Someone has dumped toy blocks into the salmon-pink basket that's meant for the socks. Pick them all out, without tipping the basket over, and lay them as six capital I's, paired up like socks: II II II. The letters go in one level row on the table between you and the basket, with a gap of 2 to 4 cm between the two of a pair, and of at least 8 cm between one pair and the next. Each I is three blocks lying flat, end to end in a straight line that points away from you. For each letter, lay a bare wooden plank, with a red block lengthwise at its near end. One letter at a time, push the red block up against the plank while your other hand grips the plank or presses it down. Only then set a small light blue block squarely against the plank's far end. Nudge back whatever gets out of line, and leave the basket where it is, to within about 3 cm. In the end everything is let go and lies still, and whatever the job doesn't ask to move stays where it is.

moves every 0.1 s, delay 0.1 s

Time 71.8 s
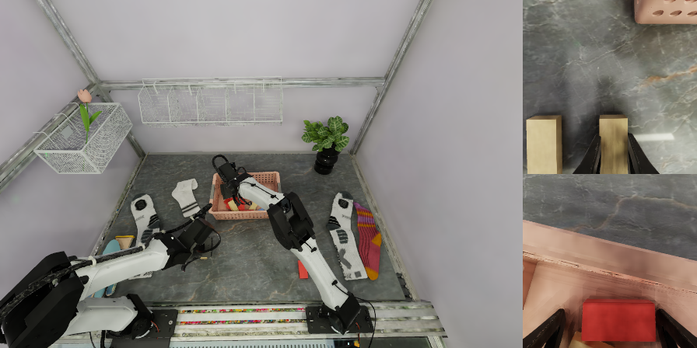C551 R467692389487584552598502521085 L447694317506590544600494499024

R502500500 L498502499
R502500500 L498502499
R502500500 L498502499
R502500500 L499501499
R502500500 L499501500
R502500500
R502500500
R502500500499500499460 L500500500500500500521
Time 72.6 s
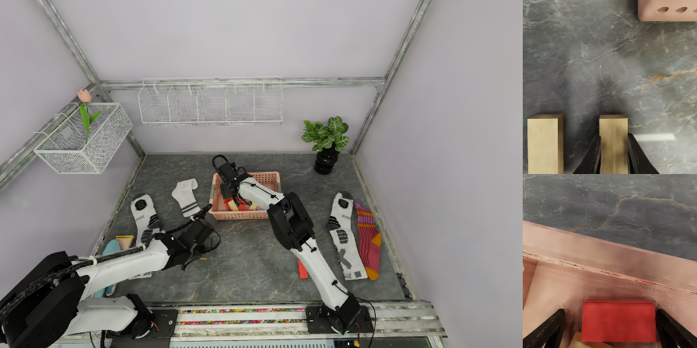C551 R467692389487584552598502521085 L447694317505590543600495499024

R502500500499500499460 L500500500500500500521
R502500500499500499460 L500500500500500500518
R501500500499499499460
R501500500499499499460
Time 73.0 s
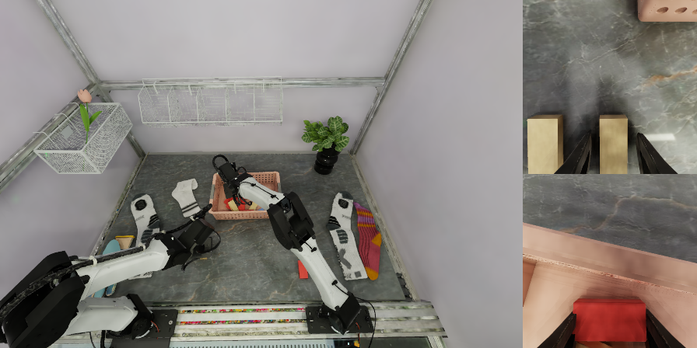C551 R467692389487584552598502521058 L447694317505590543600495499043

R501500500499499499460
R501489497
R502478494
R504467490499497499490
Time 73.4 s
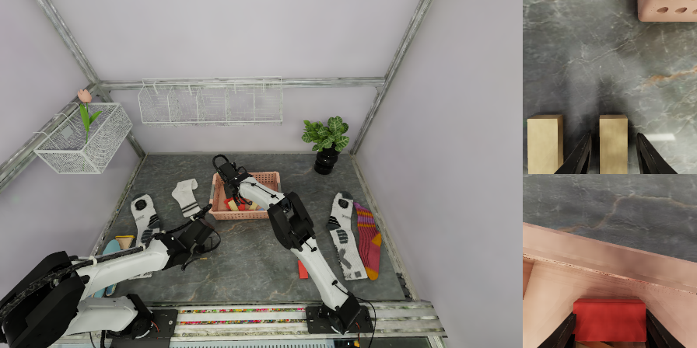C551 R467692388488585552598501521058 L447694317505590543600495499043

R506455486500495499490
R512445479499490498490
R516438475499486498490
R516438476499484499490
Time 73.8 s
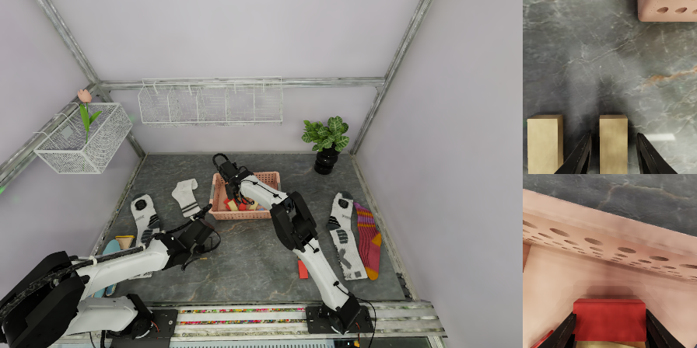C551 R471688384490587547597497524058 L447694317505590543600495499043

R517443474498482499490 L500494499
R518450471497480499490 L500488498
R517459468497480498490 L500484498
R517460466497479499490 L502477498
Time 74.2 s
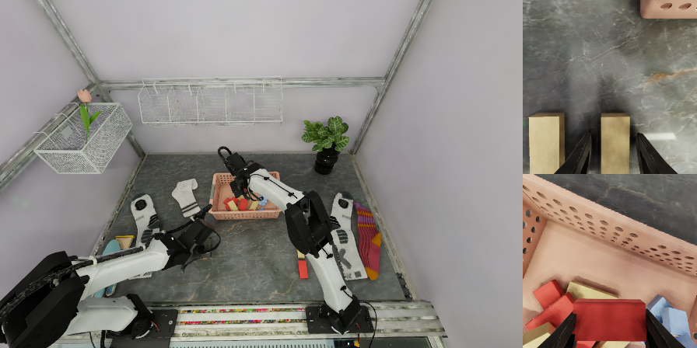C551 R478676377488590543592495538058 L446694316504590542600496499043

R517459464498478500490 L504473500
R516460465498478500490 L504473499
R517461463498478501490 L502474498
R517464462498477501490 L501474497
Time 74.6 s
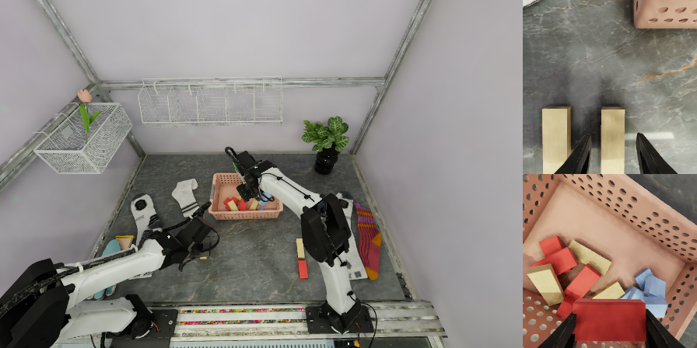C551 R485669368485592536584493553058 L446689316505590543600495499043

R517470461498478502490 L501474498
R517474458498477502490 L506471506500501500540
R517478456498476503490 L511469513500502501540
R515480458499477503490 L513469516501502501532
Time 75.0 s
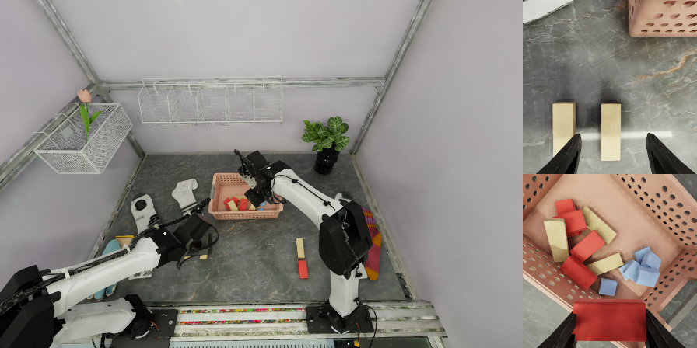C551 R492665359482594530575494566058 L447684316505590543600495499062

R514484458499478504490 L515473522500503503512
R513488459500478505490 L514477525499503505506
R514492457499477505490 L517476530499504505500
R506490469501482506490 L512482521500504504500
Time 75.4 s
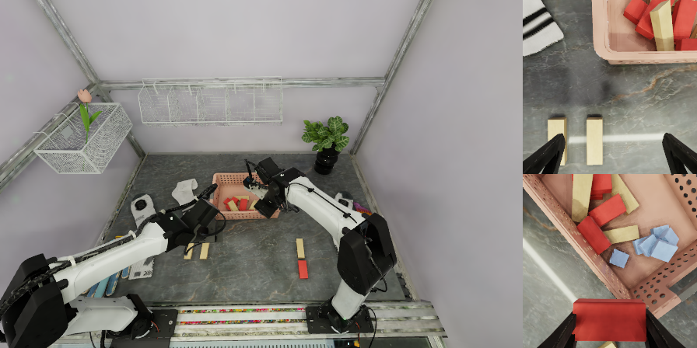C551 R500664345478595521560497580058 L454675325505590544600496498093

R505493469501482507490 L510484522500504504500
R505499466501482507490 L509486526499503504500
R510504459501480507490 L514484536500503505500
R504498470502484508490 L511487527500503503500
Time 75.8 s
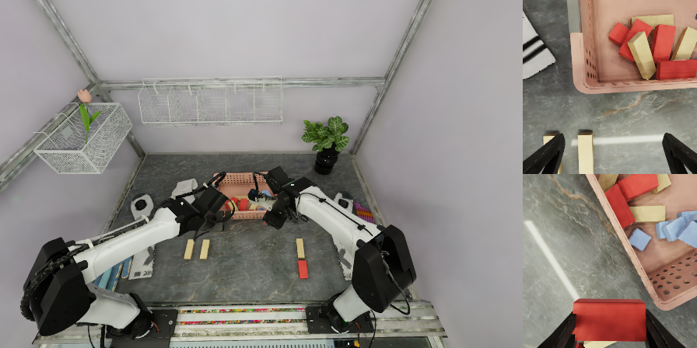C551 R505666336475596515549499587058 L458671331504590544600498495093

R502498472503484509490 L510489526500503504500
R502501471503483510490 L509490528499504504500
R506508463502481509490 L514489538500504504500
R502502471502485508490 L509491529500503504500
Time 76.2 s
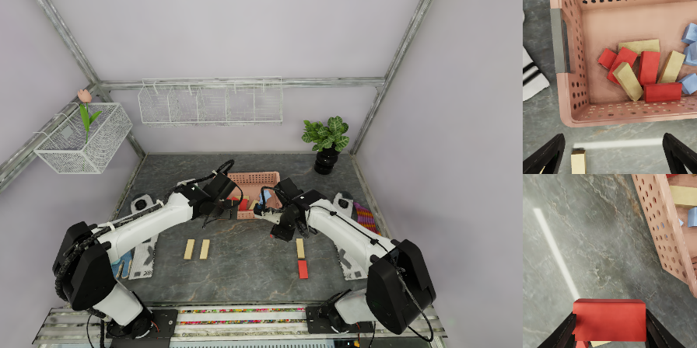C551 R511672325471595510536502593058 L464668343503590544600500493093

R500502472503484509490 L508495528500503504500
R500505471504484510490 L508498530499504505500
R505511463503482510490 L511499539500504505500
R501505472503486509490 L506499528500503504500
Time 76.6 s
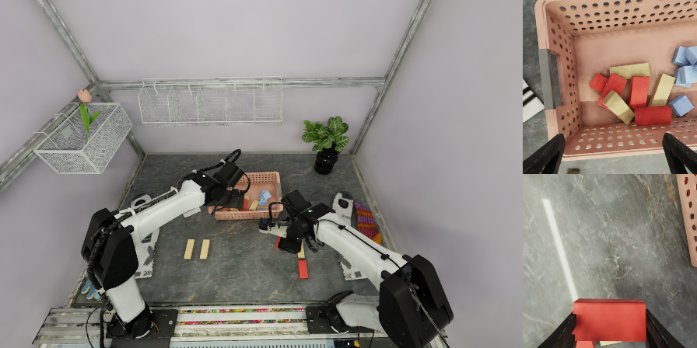C551 R514676317468594507526502597058 L468667352502589545600503491093

R498503476503486510490 L503503523499503504500
R496503479503487510490 L502505520499503504500
R498505476502488510490 L504505524500503503500
R497504477502488509490 L503507522500503503500
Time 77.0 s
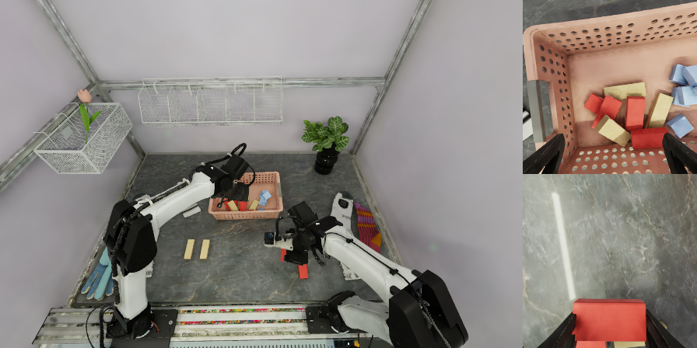C551 R518681308464593503514503599058 L471670362500589545599505489093

R495499484502491509490 L500504514499502503500
R493497487502492508490 L500502511
R494497488502493508490 L499503508
R494498487502493508490 L498505508
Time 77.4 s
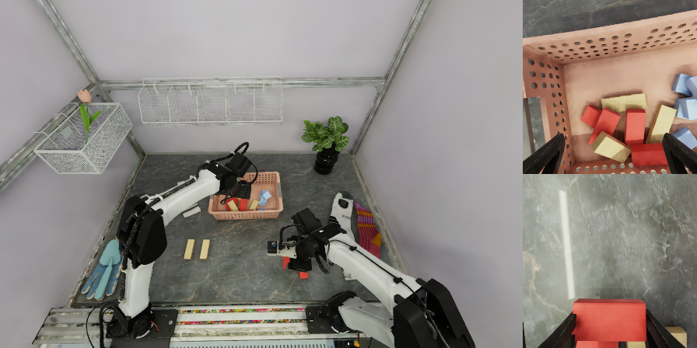C551 R520683304462593500508503600058 L472672365499590545599507488093

R495499487502493508490 L498506508
R495499487501494507490 L499506509
R495498488501494507490 L500505510
R494498488501494507490 L501504511
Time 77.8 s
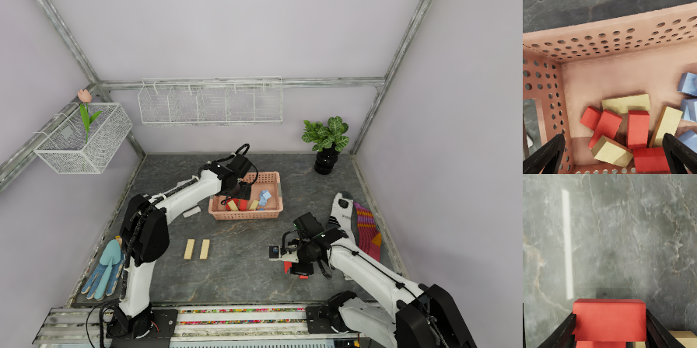C551 R521685301461592500504502600058 L472675366498590543599508488093

R494496490501495507490 L501502510
R493495492501496507490 L501500509
R493494494501496507490 L501497508
R493494494500497507490 L500496508
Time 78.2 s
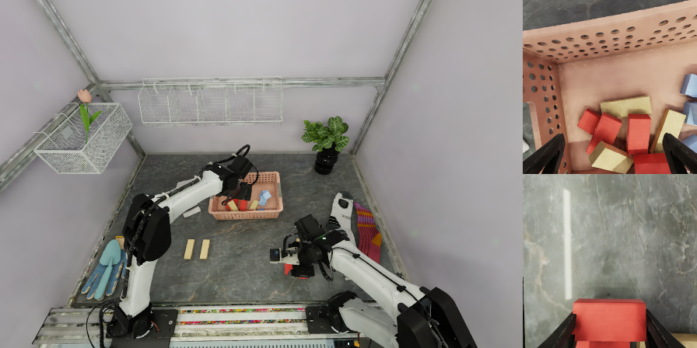C551 R521686300460592500502501600058 L472677366498590543599508488093

R493494494500497506490 L500496508
R493494493500497506490 L500496508
R493494493500497506490 L500496508
R493494493500497506490 L500496508
R493494493500497506490 L500496507
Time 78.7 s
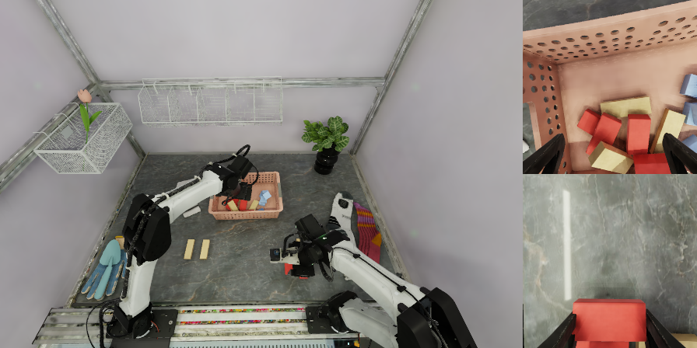C551 R521686300460591500502501600058 L472677367498590543599508487093

R493495493500497506490 L500497506
R493495493500497506490 L500498503
R494495494500497505490 L501499502
R494496495500498504490 L501499502
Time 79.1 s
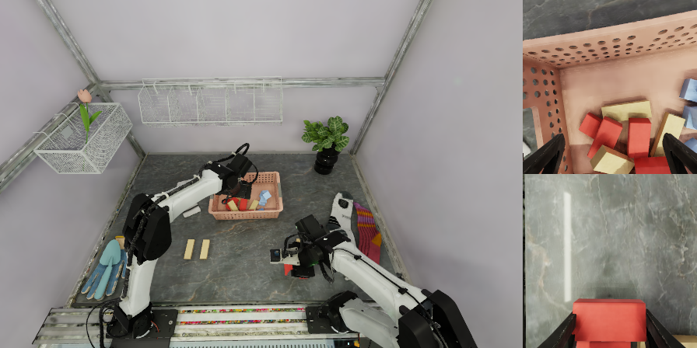C551 R520686299458591500502501600058 L472676368498590544599508487093

R495496496500498504490 L501499502
R495496496500498504490
R495496496500498504490
R495496496500498504490
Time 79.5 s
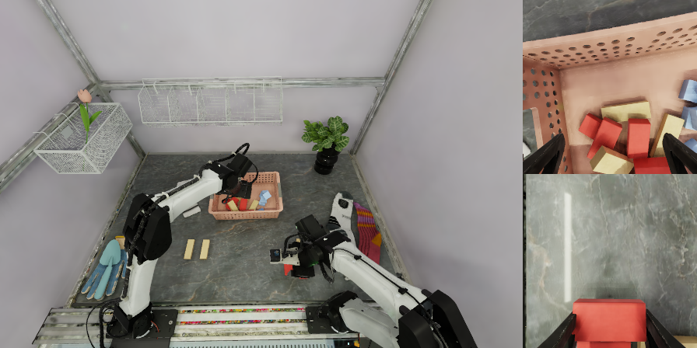C551 R520686299458591500501501600058 L472676368498590544599508487093

R495496496500498504490
R495496496500498504490
R495496496500498504490
R495496496500498504490
R496497497500498503490
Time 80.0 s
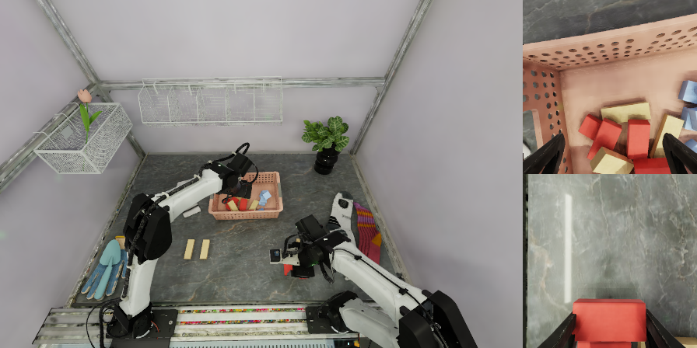C551 R520685299457590499501501600058 L472676369498590544599508487093

R497498497
R499500498
hold
hold
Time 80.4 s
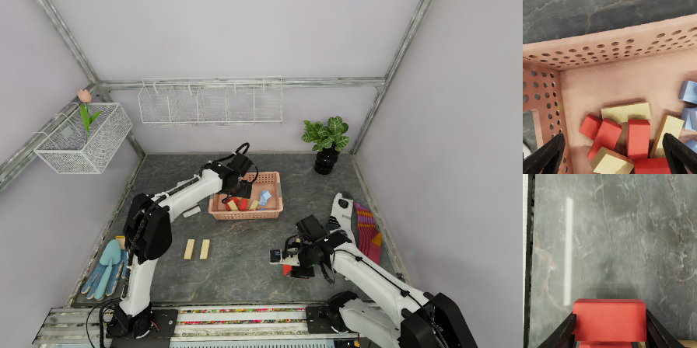C551 R519685298455589499500501600058 L472676369498590544599508487093

R500505499500500503490 L505500497496501500460
R500511500500500506490 L510501495492501499460
R500516500500500508490 L515501489487501499468
R498515503501500508490 L515504481482500499488
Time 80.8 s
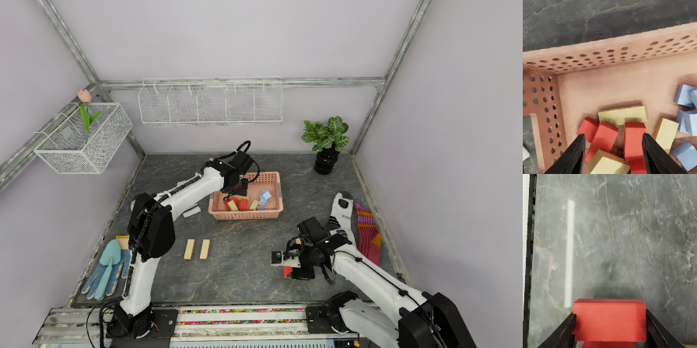C551 R520686298453588498500502600058 L474675370499590544599508487054

R496510504501499507490 L511506477483500500494
R495508505502499505490 L507508473483499500500
R496507505502499503490 L504509470483499501500
R498508503 L506507473485499500500
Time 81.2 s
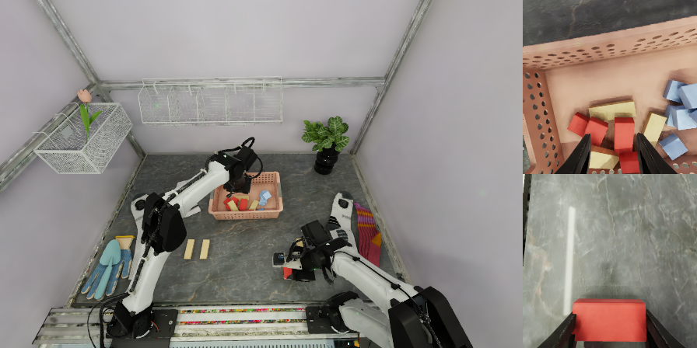C551 R520691298448585498500502600058 L477674369500594533599505486043

R499508502 L506506476487499500500
R499505502 L506505475488500501500
R499503501 L506504476488500501500
L507504476488500500500
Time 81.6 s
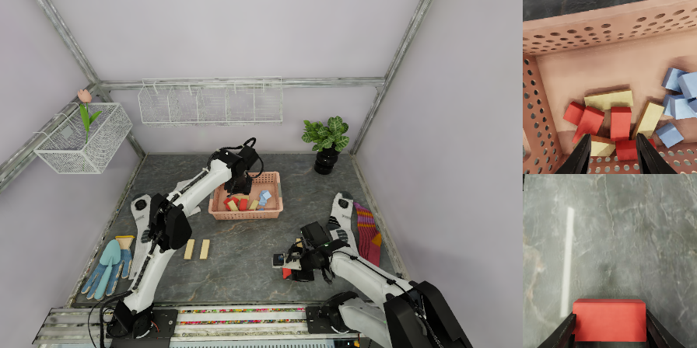C551 R519693298447585499499501600058 L478674366500597525599503487043

L506505476489499500500
L504505478491499501500
L504504482493499501500
L505503485495500501500
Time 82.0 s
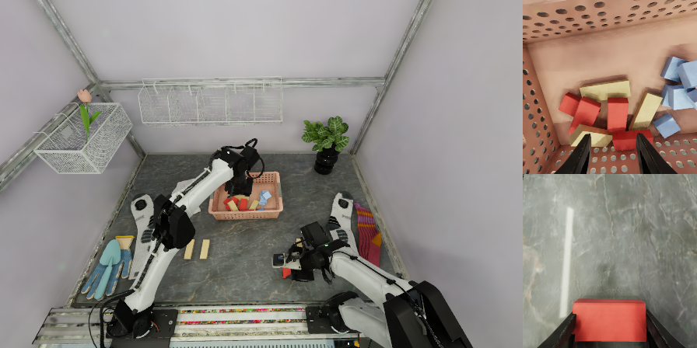C551 R519693298447585499499501600058 L479674363500598519599503487043

L504503487495500500500
L504503488495500500500
L504503488496500500500
L504503489496500500500
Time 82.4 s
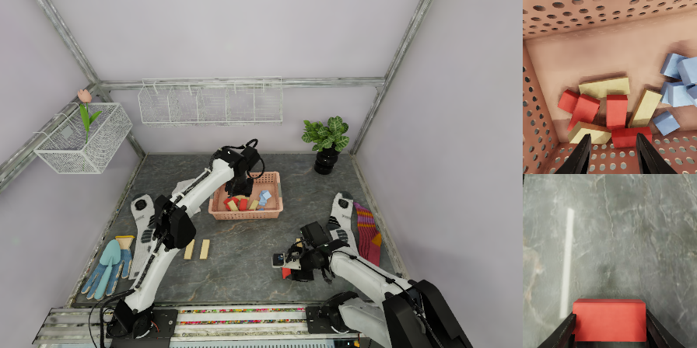C551 R519693298446584499499501600058 L479674363500598518599502487043

L503504489496500500500
L503504489496500500500
L503504489496500501500
L503504489496500501500
L503503489496500501500
L503503489497500500500
L503503490497500500500
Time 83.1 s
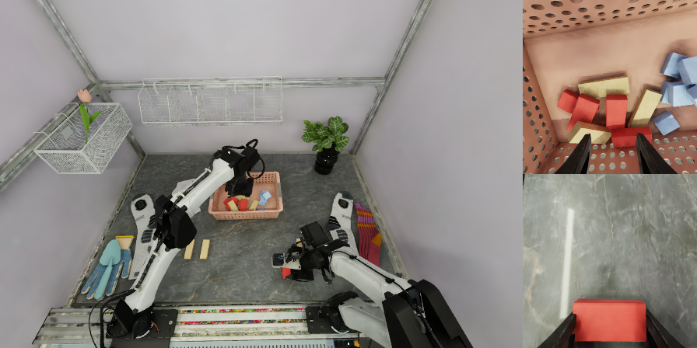C551 R519693298446584499499501600058 L479674363500599517599502487043

L503503490497500500500
L504500490
L504499490
L504499491
L504500490
L504499490
L504499490
L504499490
L504499490
L504499490
L504499490
L504499491
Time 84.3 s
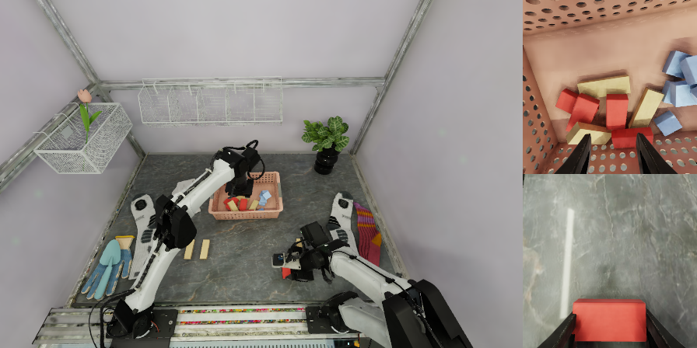C551 R519693298446584499499501600058 L479675362499599516599503487043

L503497493
L501496496
L499496497
L498496498
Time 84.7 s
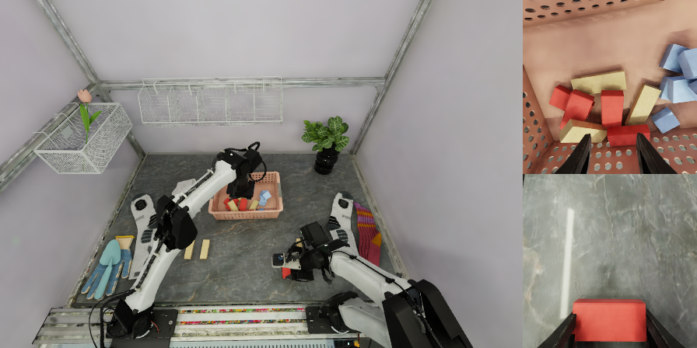C551 R519693298446584499499501600058 L480676360500599515599502487043

L498495498
L499494499
L499494499
R501500501500500500514 L499494499
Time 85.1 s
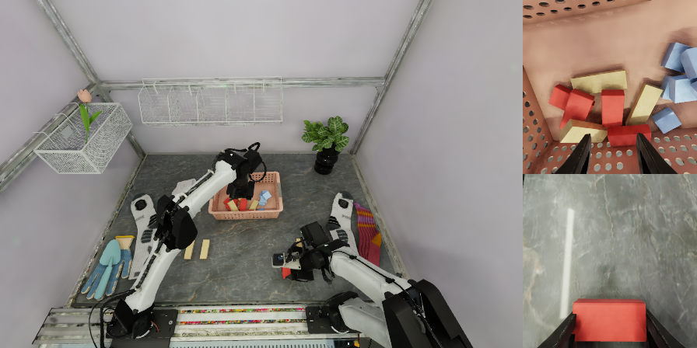C551 R519693298446584499499501600058 L480676360499599514599503487043

R501500501500500500514 L499494499
R501500501500500500512 L499494499
R501501497 L499494499
R501501497 L499494499
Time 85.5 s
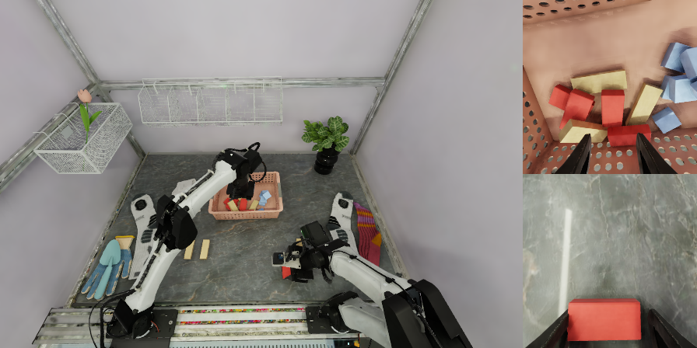C551 R519693299446584500500500600070 L480676360499599514599503487043

R501501497 L499494499
R503493498 L500505498497500502500
R505485499 L502516497495501504500
R506477499 L502528498495501504500
R504469500 L500544496494501505500
R503464501501499502500 L498545496495500504500
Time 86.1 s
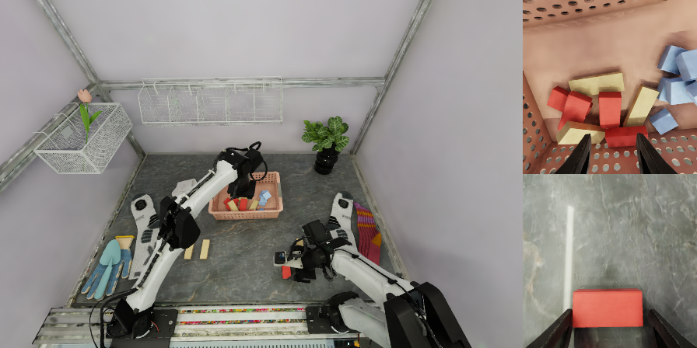C551 R521691299449586499501502600070 L481678360498599513599503486043

R504465499500500502500 L501538501
R505470499497505499500 L503524505
R505474499495509498500 L504513506
R505477502494515496480 L504506506
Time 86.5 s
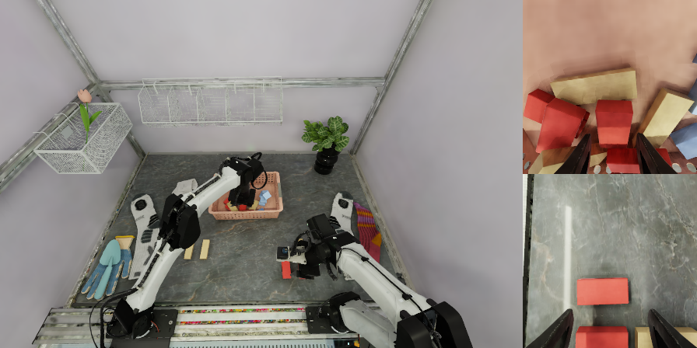C551 R523683300450587501504502600070 L480688358495600508599506486043

R505479505493520495480 L502504504
R505480508494524494489 L501505502
R504481509495525494500 L501505501
R503481510496526495500 L500505501
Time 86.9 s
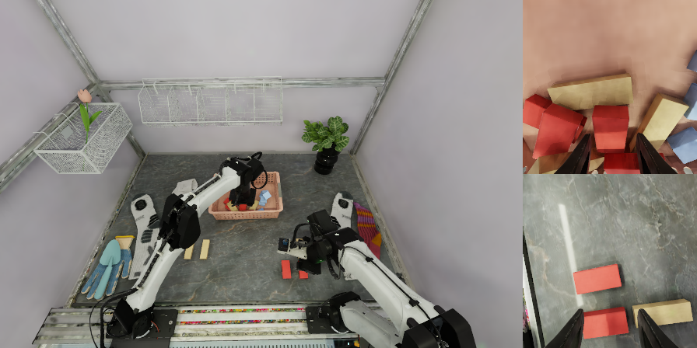C551 R526680302458591504523507597051 L480688359496599510599505486043

R503481511497527496500 L500505501
R503481513498528497500 L500505500
R503480513499529497500 L500505500
R502479514500529498500 L500504500
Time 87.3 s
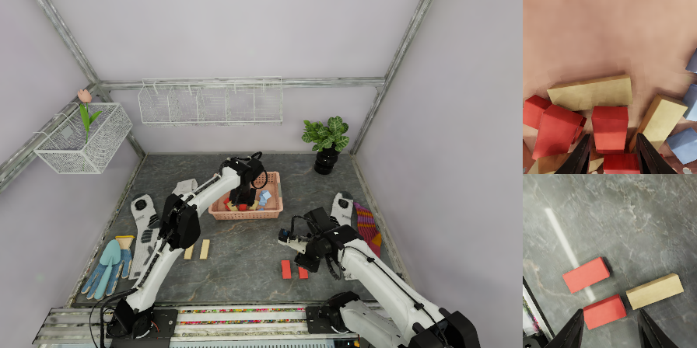C551 R527678305466594508544508589051 L481688360497599510599505486043

R502478514502529499500 L499505500
R502477515503529499500 L500505500
R502477514504529500500 L500505500
R501473516505529502500 L500504501
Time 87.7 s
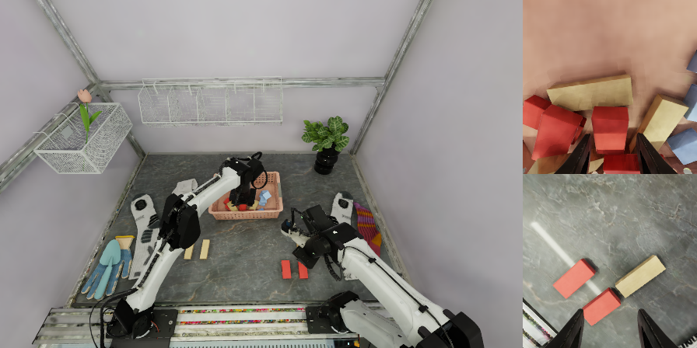C551 R529675309477596516570505571051 L481688359496599510599505486043

R501471516507530503500 L500504501
R500467517509530505500 L500504501
R499466517510529506500 L500504501
R500465516510527507500 L500504501
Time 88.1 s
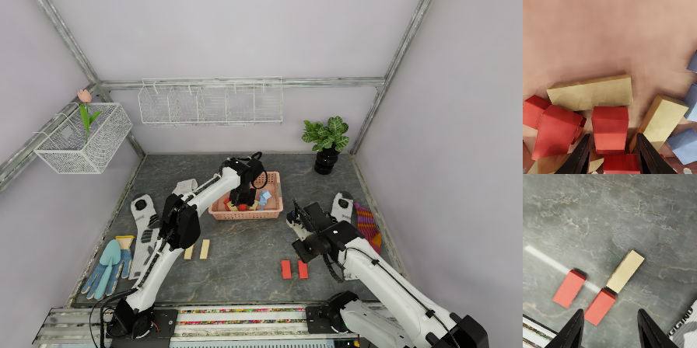C551 R530670313484595525587502550051 L481688359496599510599505486043

R499466514510524507500 L500504501
R498471511509518507500 L500504501
R498475509508515506500 L500504501
R499478508507514506500 L500504501
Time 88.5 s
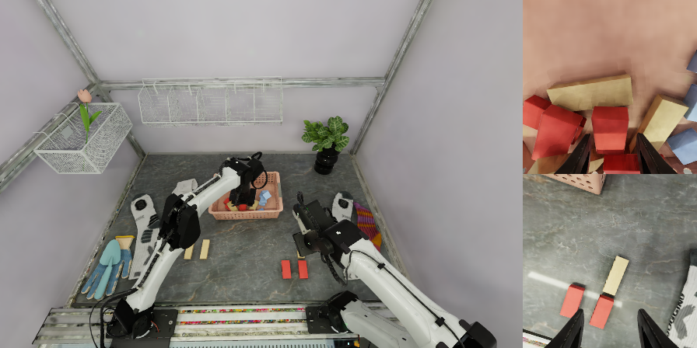C551 R531665317488593534595501530051 L481688359496599510599505486043

R498483506505510505500 L500504501
R497488505503506504500 L500504501
R497491503502503503500 L500503501
R496494502501501502500 L500503500
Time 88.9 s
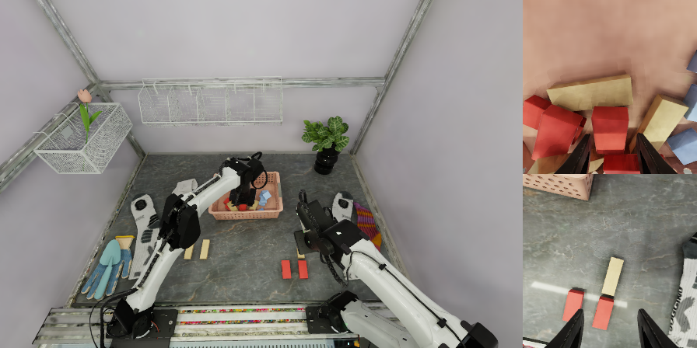C551 R532664318491593536598502521051 L481688359496599510599505486043

R496496502501501501500 L500504501
R496497502501500501500 L500504501
R496495502 L500504500
R496494502 L500503501
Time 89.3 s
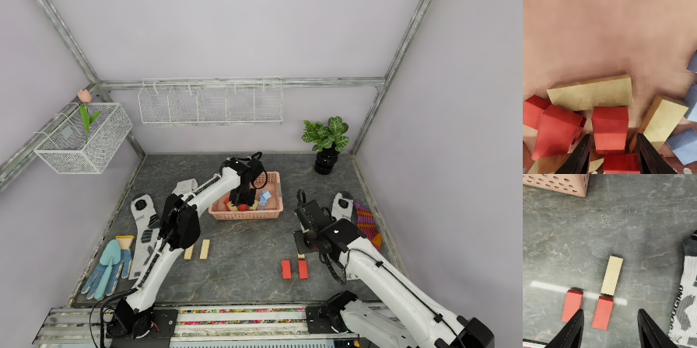C551 R533665318492594534598501519051 L481688359496599510599505486043

R496493502502500503500 L500504501
R496493502502500503500 L500503500
R496493502502499503500 L500503500
R496493502502499503500 L500504500
R496493502502499503500 L500503501
R495493501502499503500 L500503501
R495493501502499503500 L500504500
R496493501502499503500 L500503500
R496493501502499503500 L500504500
R496493502502499503500 L500504500
R496493501502499503500 L500504500
R496493501502500503500 L500506500
R496493501502499503500 L500508500
R496493502502499503500 L499508500
R496493502502499503500 L499507499
R496493501502499503500 L499506499
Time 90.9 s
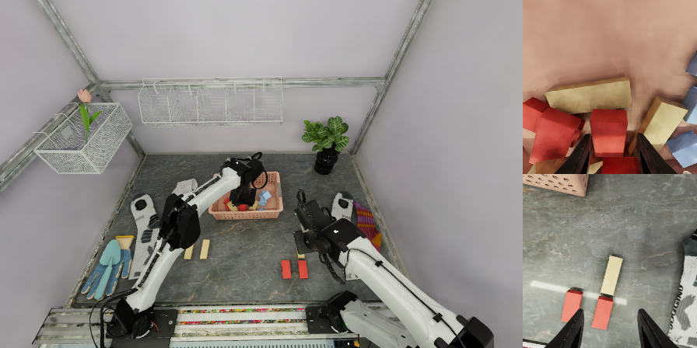C551 R533665318493594534598501519051 L481689360497599510599505486043

R495493501502499503500 L499505500
R495493501502499503500 L499505499
R496493502502500503500 L499505499
R496493502502499503500 L499505500
R496493502502499503500 L499505499
R496493501502499503500 L499505499
R495493501502499503500 L499505499
R495493501502499503500 L499505499
R496493501502500503500 L499505499
R496493502502500503500 L499505499
R496493502502499503500 L499505499499500501460
R496493502502499503500 L498505499499500501460
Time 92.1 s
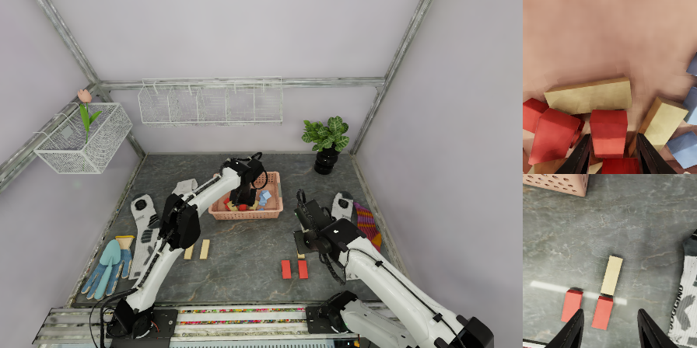C551 R533665318493594534598501519051 L481689360497599511599505486043

R496493501502499502500 L499505499499500501473
R495493501502499503500 L499505499499500501473
R496493502502500503500 L499505499499500501473
R496493502502499503500 L500494502502500499490
R496493502502499503500 L502483505504500497490
R496493502502499503500 L503470509507500495490
R495493501502499503500 L504457512510500493490
R495493501502499503500 L503442512513500491490
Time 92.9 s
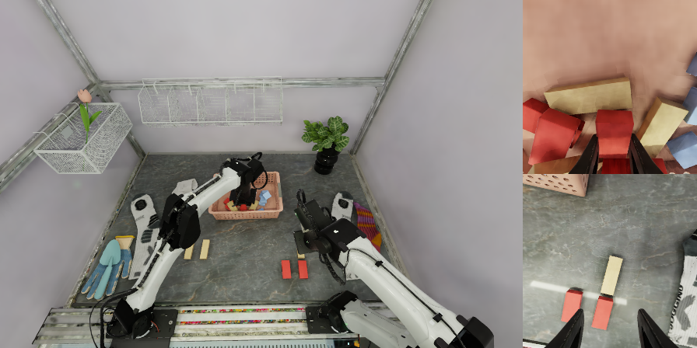C551 R533665318493594534598501519051 L481689360497599511599504486029

R496493501502500503500 L501429511515500490490
R496493502502500502500 L499422509515500489490
R491489506501498503500 L491427500512500491490
R485485511500497503500 L484437491508500493490
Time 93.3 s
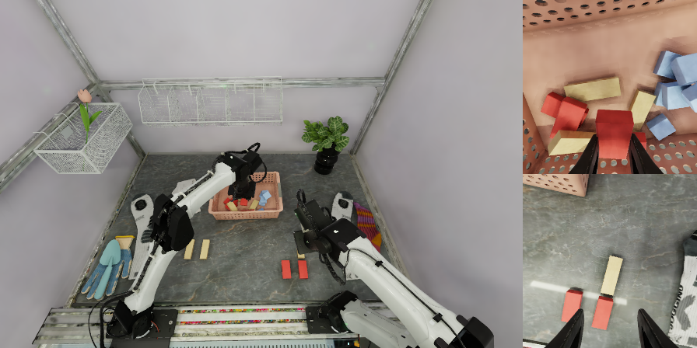C551 R533665318493594534598501519051 L482675362504598520599499487029

R481481515500496504500 L477445485505499495490
R483484511500496504500 L481457490504499496490
R480483512499495504500 L477466484501499497490
R475482516498493503500 L473474476498499499490
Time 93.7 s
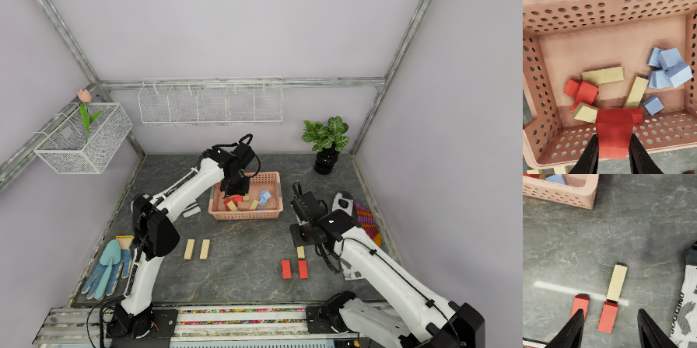C551 R529662322491594533598502520051 L478664358507597524599496487029

R468478522497492504500 L467477468496499500490
R474483516499493503500 L475474477
R474485515498492504500 L475476476499499498490
R471486516497491504500 L474481473497499498490
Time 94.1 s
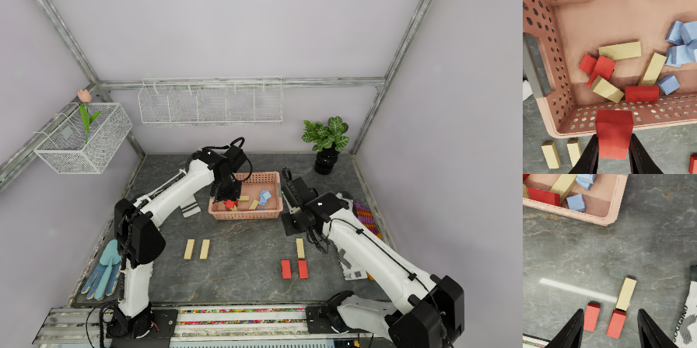C551 R522658328488595530597504525051 L470662349504598518599498489029

R465483523496491504500 L469487466495499499490
R471487517497492504500 L476485475497499499490
R471490515497492504500 L476487474498499498490
R469491515496491504500 L476491472498499498490
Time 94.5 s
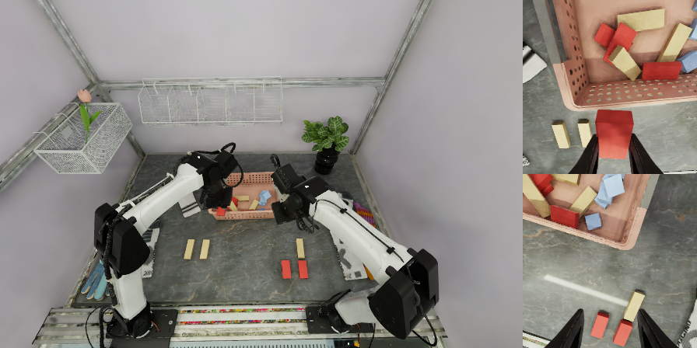C551 R514655336485595527595507530051 L463661340502599511600499491029

R462491522496490504500 L471497465496499499490
R469493516497492504500 L479492477
R470497513497492504500 L482495479499499498490
R469498513496491504500 L482500477499499498490
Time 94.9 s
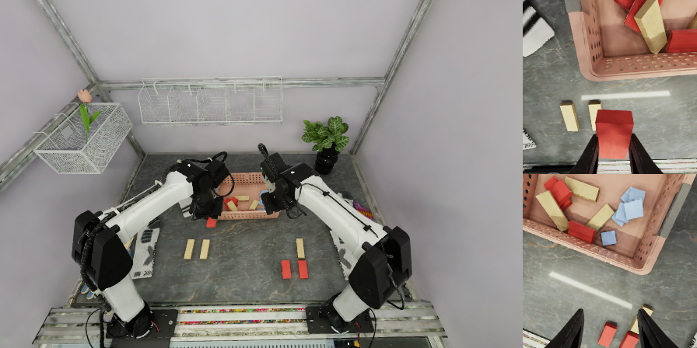C551 R506654343481596523593510535051 L456663331500600504600501493028

R461498520496490505500 L477506469497499498490
R468500514496492504500 L482500478499499498490
R469503511496492504500 L483500480500499497490
R468505511495491504500 L484503478500499497490
